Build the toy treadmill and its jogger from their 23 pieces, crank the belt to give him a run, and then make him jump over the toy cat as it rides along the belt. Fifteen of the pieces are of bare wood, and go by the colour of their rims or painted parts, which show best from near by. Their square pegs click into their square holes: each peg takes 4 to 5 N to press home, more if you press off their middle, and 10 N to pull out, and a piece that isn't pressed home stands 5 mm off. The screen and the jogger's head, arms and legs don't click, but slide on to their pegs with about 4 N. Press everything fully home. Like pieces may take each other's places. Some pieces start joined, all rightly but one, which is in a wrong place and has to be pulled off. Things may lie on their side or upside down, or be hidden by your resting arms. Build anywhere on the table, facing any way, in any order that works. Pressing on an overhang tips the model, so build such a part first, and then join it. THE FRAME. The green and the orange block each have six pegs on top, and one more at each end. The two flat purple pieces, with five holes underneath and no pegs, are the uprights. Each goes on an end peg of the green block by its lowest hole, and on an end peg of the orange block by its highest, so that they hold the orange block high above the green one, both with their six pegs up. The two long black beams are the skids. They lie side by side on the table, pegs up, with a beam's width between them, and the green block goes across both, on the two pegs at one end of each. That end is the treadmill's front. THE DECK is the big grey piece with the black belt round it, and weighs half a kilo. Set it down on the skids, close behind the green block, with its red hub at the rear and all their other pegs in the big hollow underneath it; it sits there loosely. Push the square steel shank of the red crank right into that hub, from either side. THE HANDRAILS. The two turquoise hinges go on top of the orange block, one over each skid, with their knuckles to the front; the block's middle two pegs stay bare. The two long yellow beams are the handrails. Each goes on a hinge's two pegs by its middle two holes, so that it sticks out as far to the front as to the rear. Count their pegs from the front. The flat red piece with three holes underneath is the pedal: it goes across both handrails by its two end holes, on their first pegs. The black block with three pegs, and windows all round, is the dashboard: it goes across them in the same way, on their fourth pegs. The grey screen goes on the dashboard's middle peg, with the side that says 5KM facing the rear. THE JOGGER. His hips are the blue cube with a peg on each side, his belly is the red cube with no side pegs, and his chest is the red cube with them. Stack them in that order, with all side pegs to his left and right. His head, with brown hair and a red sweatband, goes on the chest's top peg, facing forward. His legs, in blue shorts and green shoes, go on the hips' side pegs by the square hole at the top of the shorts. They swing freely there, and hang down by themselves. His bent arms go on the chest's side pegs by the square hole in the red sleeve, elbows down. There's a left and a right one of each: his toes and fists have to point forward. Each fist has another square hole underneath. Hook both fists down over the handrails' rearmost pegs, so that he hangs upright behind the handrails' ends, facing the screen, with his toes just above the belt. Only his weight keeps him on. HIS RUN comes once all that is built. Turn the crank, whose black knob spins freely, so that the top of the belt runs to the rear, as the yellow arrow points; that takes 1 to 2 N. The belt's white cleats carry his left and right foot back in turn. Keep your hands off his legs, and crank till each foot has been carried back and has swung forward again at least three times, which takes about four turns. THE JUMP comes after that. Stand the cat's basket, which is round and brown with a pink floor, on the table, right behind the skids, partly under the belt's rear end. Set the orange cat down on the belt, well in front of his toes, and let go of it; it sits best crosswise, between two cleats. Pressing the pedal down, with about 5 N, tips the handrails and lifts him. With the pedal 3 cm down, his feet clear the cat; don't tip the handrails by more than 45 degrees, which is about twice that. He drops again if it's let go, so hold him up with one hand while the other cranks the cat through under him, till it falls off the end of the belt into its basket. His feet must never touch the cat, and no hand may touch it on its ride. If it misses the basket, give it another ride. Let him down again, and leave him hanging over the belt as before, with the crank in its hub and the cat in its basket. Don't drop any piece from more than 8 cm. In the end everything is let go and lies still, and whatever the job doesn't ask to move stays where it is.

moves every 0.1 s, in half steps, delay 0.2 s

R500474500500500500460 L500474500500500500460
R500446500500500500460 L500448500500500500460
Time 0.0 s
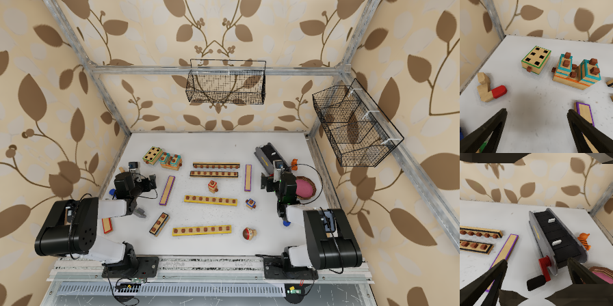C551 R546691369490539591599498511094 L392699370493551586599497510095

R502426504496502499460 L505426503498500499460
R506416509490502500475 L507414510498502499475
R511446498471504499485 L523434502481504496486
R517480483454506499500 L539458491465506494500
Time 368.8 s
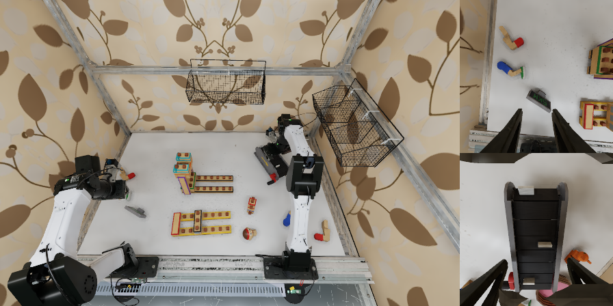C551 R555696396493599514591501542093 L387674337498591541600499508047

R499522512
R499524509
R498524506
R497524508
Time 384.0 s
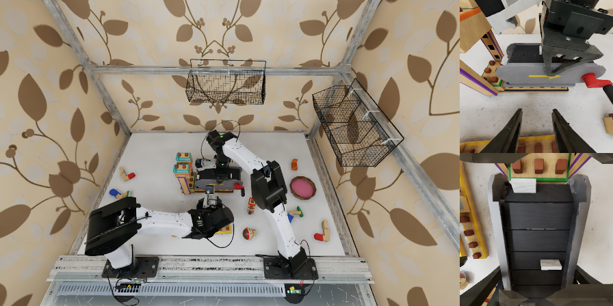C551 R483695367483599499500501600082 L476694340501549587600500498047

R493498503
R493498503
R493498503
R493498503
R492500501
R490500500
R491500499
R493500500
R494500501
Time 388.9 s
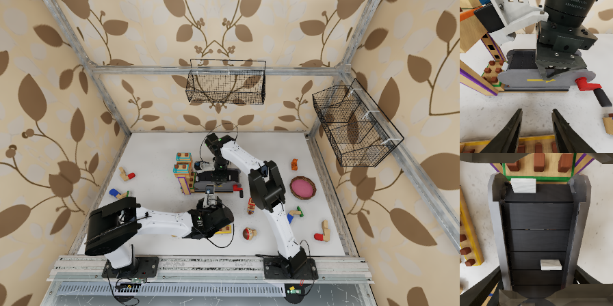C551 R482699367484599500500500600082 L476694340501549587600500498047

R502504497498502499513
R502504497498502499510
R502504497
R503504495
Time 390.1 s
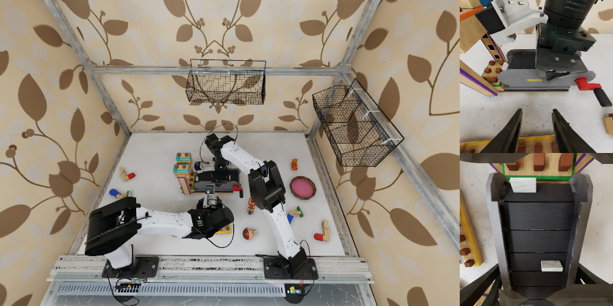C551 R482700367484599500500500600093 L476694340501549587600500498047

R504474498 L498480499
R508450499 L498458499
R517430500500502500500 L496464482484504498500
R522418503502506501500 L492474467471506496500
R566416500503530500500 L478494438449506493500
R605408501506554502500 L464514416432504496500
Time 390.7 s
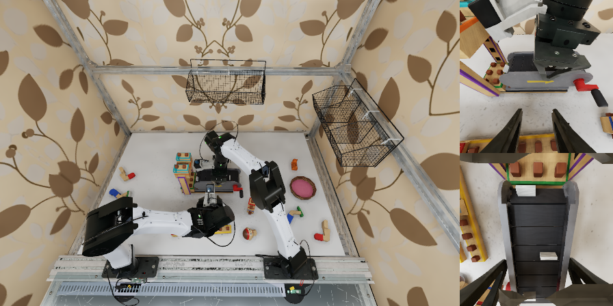C551 R482694367483599500500500600093 L477690339502552585600500497047

R636402499509574504500 L446520393421500498500
R646404501514584505500 L434518379416494501500
R638424495515588506500 L424516375416488504500
R630444487514588508500 L419514376419484506500
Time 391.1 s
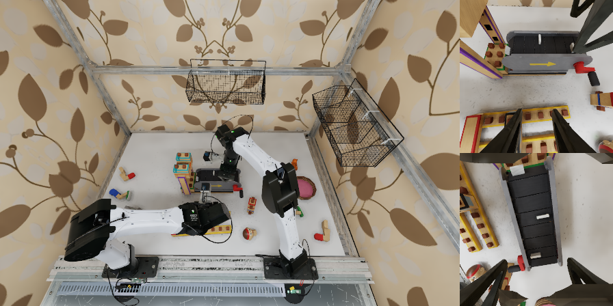C551 R500681365484598507530499596093 L472691328505576565600496497047

R626462479514588508500 L434534414441488507500
R622466474516588509500 L450550452461490507500
R620472470519590511500 L469544475478494504511
R616476465522590511500 L480532480486498502511
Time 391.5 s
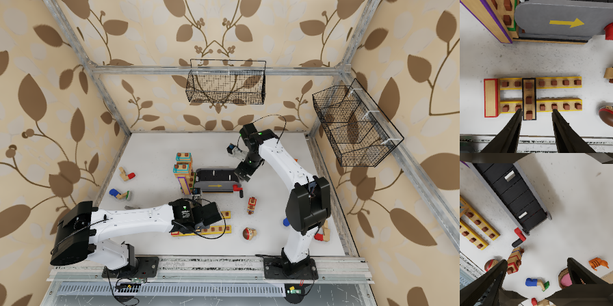C551 R520674358487598517567496574093 L464694316501591540600498504047

R609488460521590512500 L492516484490500500505
R606494458522590513500 L495512487493500500500
R601506454524590515500 L492510487494500501500
R598512452525588513500 L491510489493500503500
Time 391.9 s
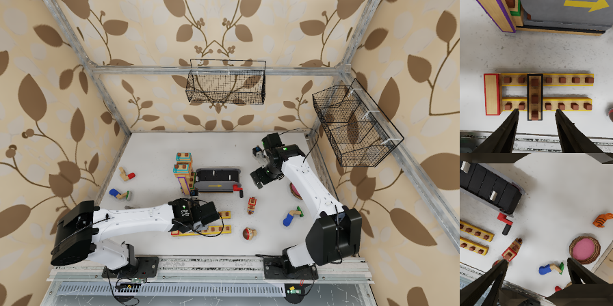C551 R537673347492596528592497538093 L463697315500593537600498505058

R566504476520564510500 L489510487493500503500
R537494504517538504500 L489510487493500503500
R517490524512520501500 L488510489495500504500
R511494523508512499500 L488510489495500504500
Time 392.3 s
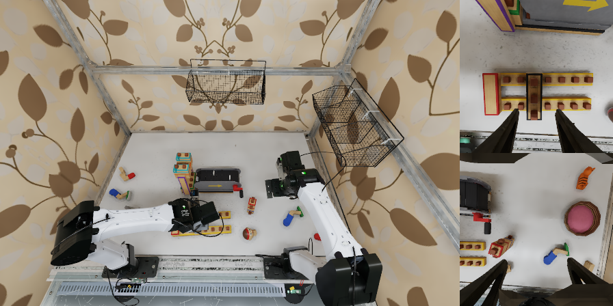C551 R548676338498593537600501504093 L463697315500593537600498505058

R512496518507508497500 L488510489
R513498516505506496500 L488510489
R514498515505506496500 L490510490
R512498514505504496500 L488510489495500504500
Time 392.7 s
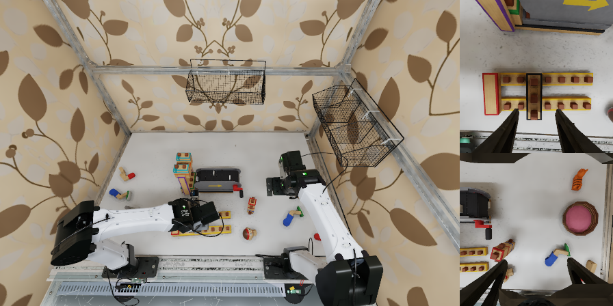C551 R548675339498592539600502502093 L463697315500593537600498505058

R512498514505504496500 L490510490
R511498513505504496500 L490510490
R510498514505504496500 L490510490
R511496513505504496500 L490510490
R512496514505504496500 L490510490
R512496514505504496500 L493506493
R512496514505504496500 L496502495
R511496513505504496500
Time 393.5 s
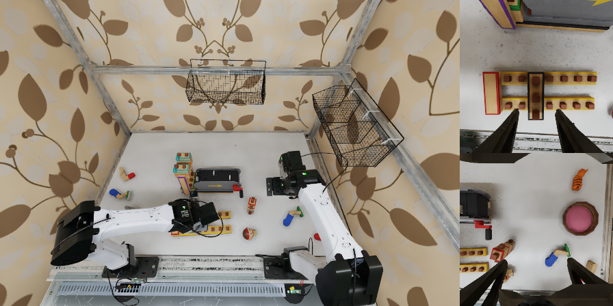C551 R548675339498592539600502501093 L462698315499594535600499505058

R511496513505504496500
R511496513505504496500
R512496514505504496500
R512496514503504495500
R509496511503504495500
R509498511
R509496511
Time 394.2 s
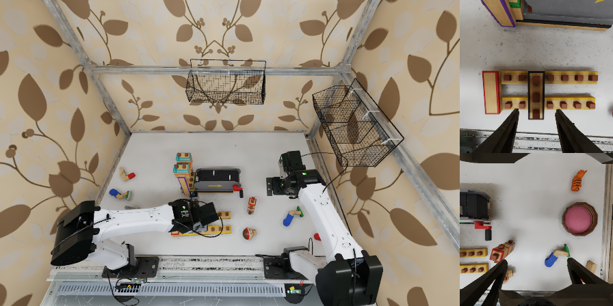C551 R548675339499592539600501501093 L462698314500594535600499505058

R509496511
R507496510
R507496510
R507496510
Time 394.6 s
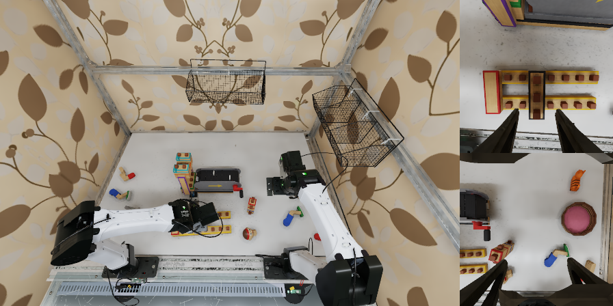C551 R549675339499592539600500500093 L462698314499594535600499505058

R507496510
R507496510 L500520507
R506496512 L499536512
R504496508 L503544517
R503494507 L509538519
R501494506 L515530520
R502494504 L516526519502502494500
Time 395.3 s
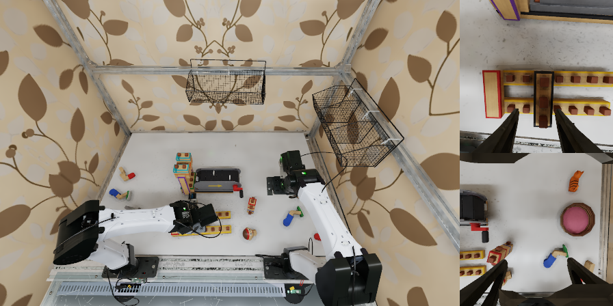C551 R549676340500592539600500500093 L459704315496594533600502506058

R502494504 L514524518
R502494504 L513524516
R502496504 L511522515
R502494504 L511520515
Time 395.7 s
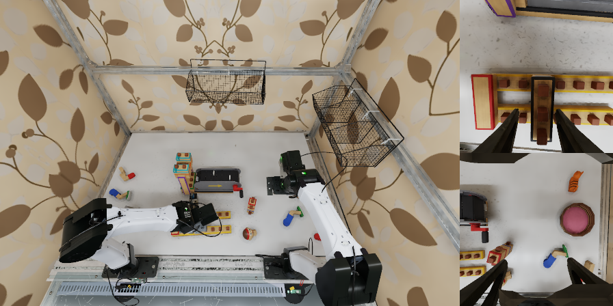C551 R549676340501592539600499500093 L460707316497594534600501507058

R502494504 L510520514
R500496503 L511516513
R500496503 L507512510
R500496503 L509508509
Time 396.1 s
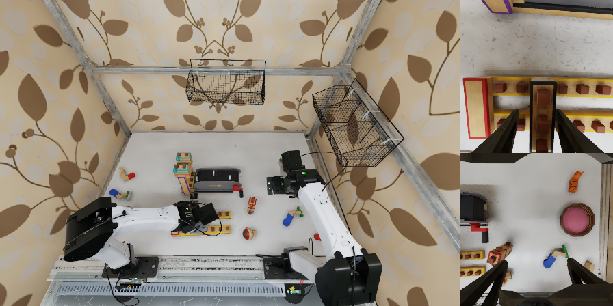C551 R549676340501592540600499500093 L460710317498594534600500507058

R500496503 L507506507501502498460
R500496503 L507506507501502498460
R500496503 L505506506500502500471
R500496503 L503504507502502501479
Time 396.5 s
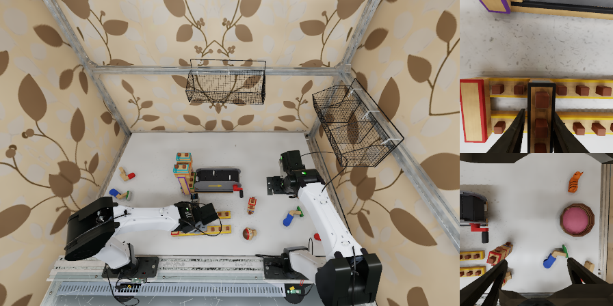C551 R549675340501592540600499500093 L461710318499594534600499506031

R500496503 L503504507502502501479
R500496503 L503506507502502501479
R500496503 L504506508
L504506508
L503506507
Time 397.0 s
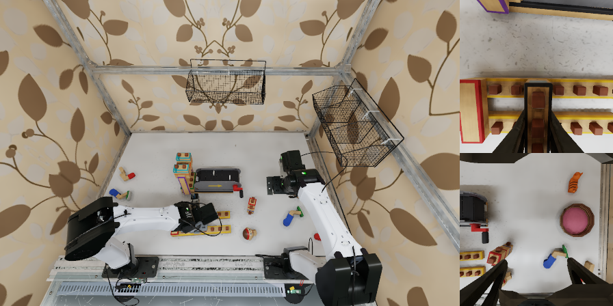C551 R549675341501592540600499500093 L461710318499594534600499506031

L503506507
L503506507
L503504507
L503506507
L503506507
L503506507
L501506506
L501504506
L501506506
L501506506
L501506506
L503480507
L503454507
L504410508
L506370509
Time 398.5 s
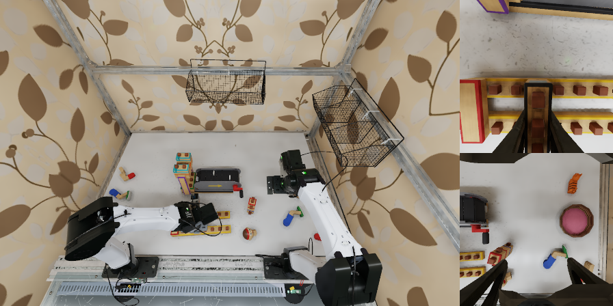C551 R549675341501592540600499500093 L460709317498594533600500506031

L513350519505502493490
L511354525505502493490
L505358541502502497490
L502356553501502498490
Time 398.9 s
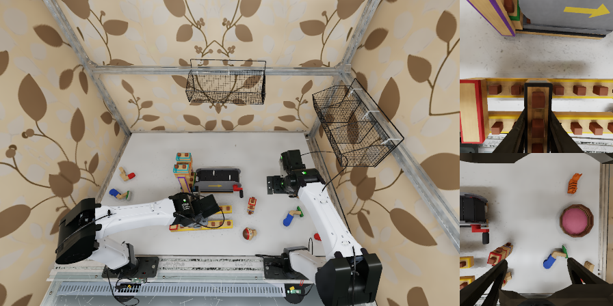C551 R549675341501592540600499500093 L464690320501594535600497506031

L495346565503504495490
L491348567505506496490
L475358563506508499490
L464360560504510501490
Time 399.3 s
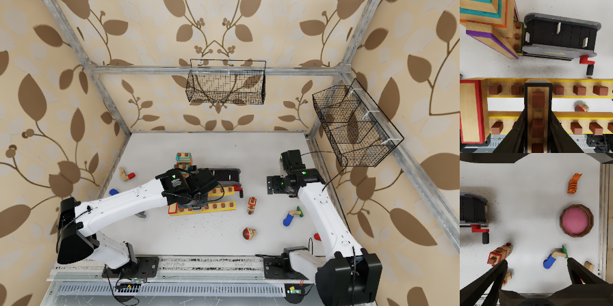C551 R549675341501592540600499500093 L465670329505593536599492508031

L450374563504512501490
L441386566505512503490
L441420566503512507490
L445448567501514508490
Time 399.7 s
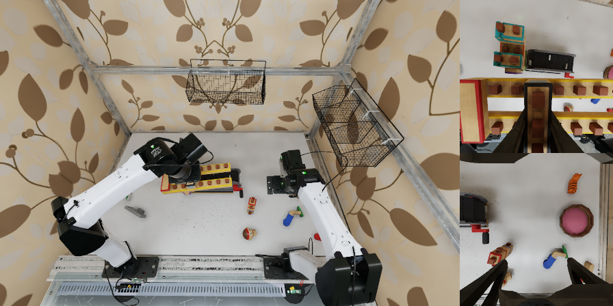C551 R549675341501592540600499500093 L458645343508591540599488507031

L451482573497514510490
L452500581497516510490
L447516595496516509490
L443526604497516508490
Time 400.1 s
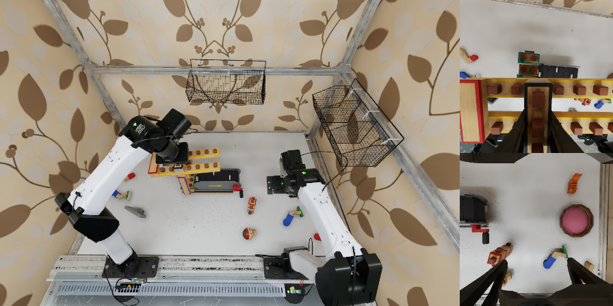C551 R549675341501592540600499500093 L448641355503593537600495506031

L463540577499514504490
L486548547502514501490
L510528524507512497490
L519494521513510492490
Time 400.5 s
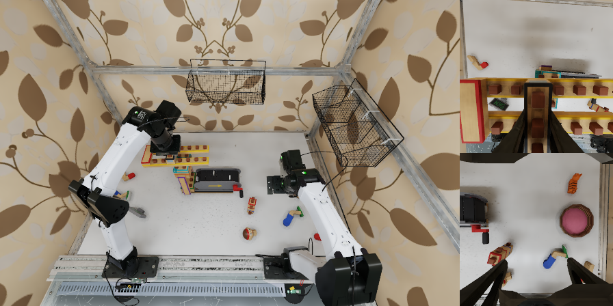C551 R549675341501592540600499500093 L438650366497596529600501505031

L514478518515506493490
L512476514515506493490
L512476514515504493490
L512476514515504493490
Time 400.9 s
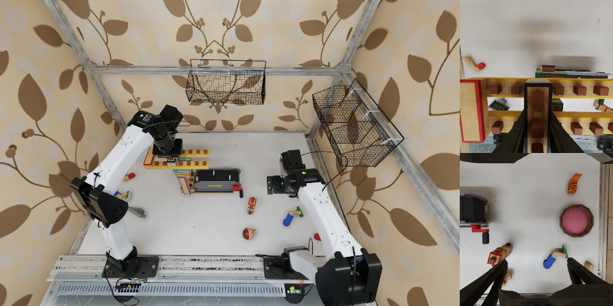C551 R549675341501592540600499500093 L439654367498596528600502502031

L511476513513504495490
L510476510512504494490
L509474511512504494490
L510476510512504494490
L510476510512504494490
L510476510512504494490
L510474510512504494490
L510474510512504494490
L509476511512502494490
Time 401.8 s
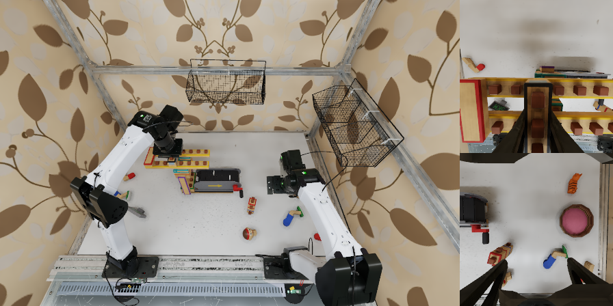C551 R549675341501592540600499500093 L439655367498596528600502501031

L509476511512502494490
L509476511513502495490
L509476511513502495490
L507476510513502495490
L507476510512502494490
L507474507511502495490
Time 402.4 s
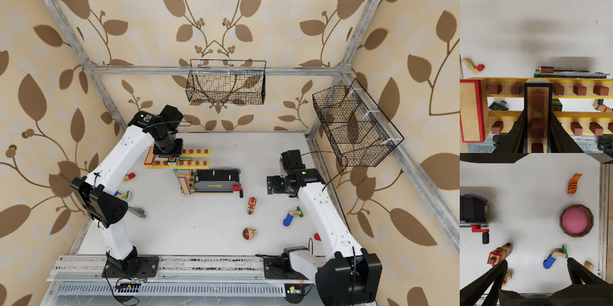C551 R549675341501592540600499500093 L439655367499596529600501501031

L507474507511502495490
L507474507511502495490
L507474507511502495490
L507474507511502495490
L507474507511502495490
L507476507511502495490
L505482506510500497490
L502488504507500497490
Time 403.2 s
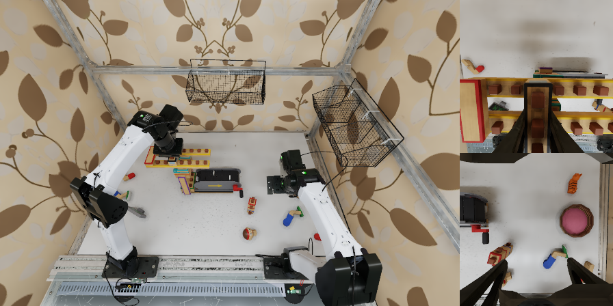C551 R549675341501592540600499500093 L440653368500595531600500500031

L502494504
L499496504
L499498504
L499498504
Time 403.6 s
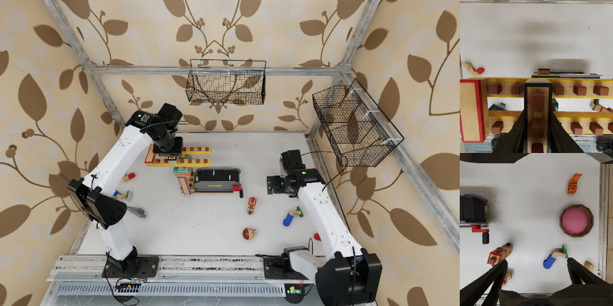C551 R549675341501592540600499500093 L440652368501595533600499500031

L500504503
L502510504
L503516502
L503522500
L502522501
L500516503
L500510503
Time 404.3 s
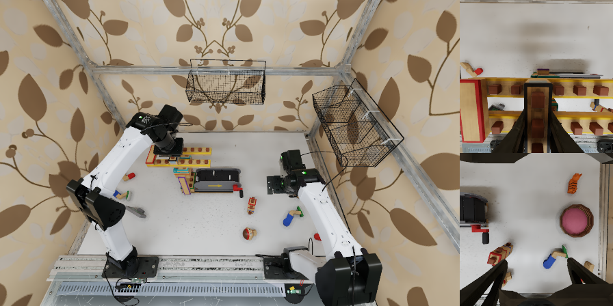C551 R549675341501592540600499500093 L441654368501594533600499499031

L499506502
L499506502
L497506500
L497508500
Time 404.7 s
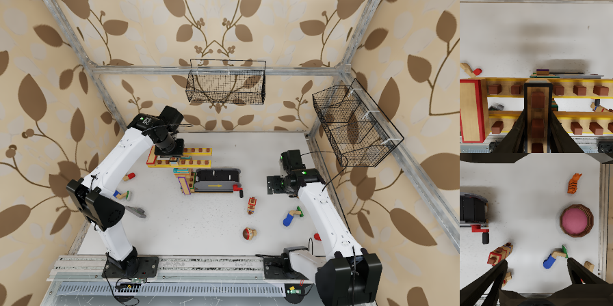C551 R549675341501592540600499500093 L441654368501594534600499499031

L497508500
L497508500
L498508499
L497508500
L497506500
L497504500
L497504500
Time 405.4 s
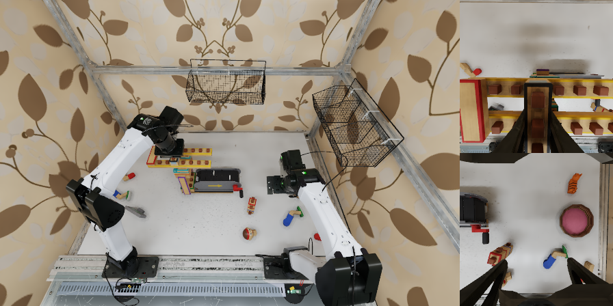C551 R549675341501592540600499500093 L441654368501594534600499499031

L497504500
L497504500
L497504500
L497504500
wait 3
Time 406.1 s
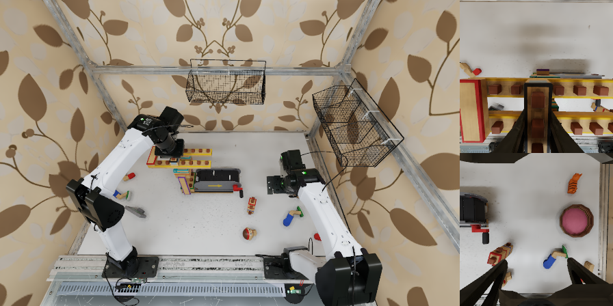C551 R549675341501592540600499500093 L441655368501594533600499499031

hold
L497502500
L499506502
L500504500
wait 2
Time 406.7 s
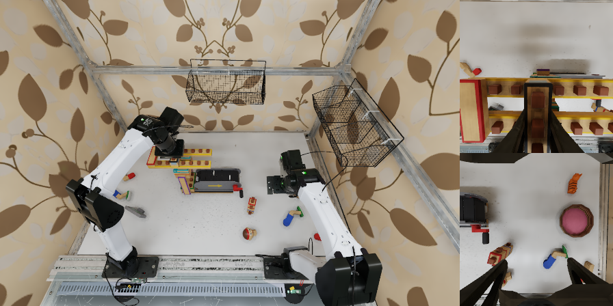C551 R549675341501592540600499500093 L441656368501594534600499500031

hold
L499502502
L500506500
L500506500
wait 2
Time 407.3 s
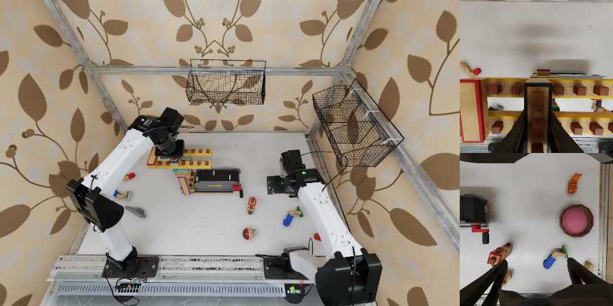C551 R549675341501592540600499500093 L441656368501594534600499500031

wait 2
L495524494492500504490
L492548487483500510490
L487568481476500513490
L484592474466500517490
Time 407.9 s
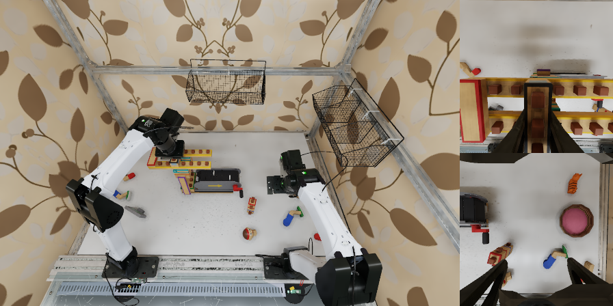C551 R549675341501592540600499500093 L441657368501594534600499500031

L480614466458500521490
L477634459448500524490
L477634459448500524490
L479628461448500524490
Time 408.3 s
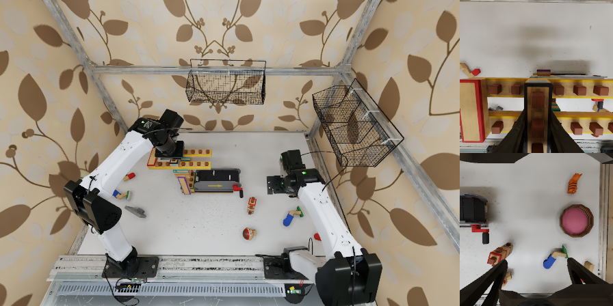C551 R549675341501592540600499500093 L440657368501594535600499500031

L482624460448500524490
L482622460449500523490
L480624459448500524490
L477622459450500526490
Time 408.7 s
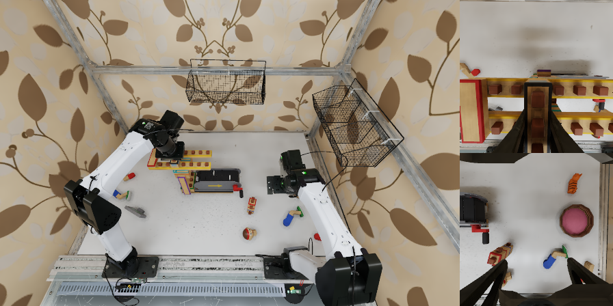C551 R549675341501592540600499500093 L440658368501594535600499500031

L475620460450500528490
L475620460450500528490
L473620461450500528490
L472620460450500528490
L472622460450500528490
L479602463457500523490
L486582468464502519490
L491564471470502515490
L494548474476502510490
L493548475476502510490
L491550474475502511490
L491550474475502511490
L491550474475502511490
L491550474475502511490
L491550474475502511490
L491550474475502511490
L493548475476502510490
L496524488488500506490
L500500500500500500490
L500500500500500500518
L498502499499500502518
L498502496497500500515
L500500500
hold
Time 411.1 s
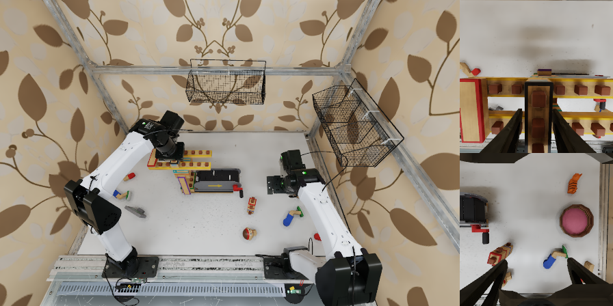C551 R549675341501592540600499500093 L440658368500594534600500500048

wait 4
L502498504
L503498502
L503498502
L503496502
